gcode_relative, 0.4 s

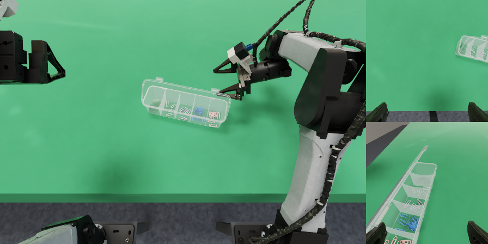R 433 -109 122, -3 95 -32, 100 1 -4, 93. L 282 274 322, 49 -1 -87, 1 -100 2, 93. Camera 54 7 568, 46 -1 -89, 0 -100 1

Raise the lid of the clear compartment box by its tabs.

T1 G91 G1 X-50.5 Y7.9 Z4.5 A-0.1 B-0.3 C-0.1 S93.2
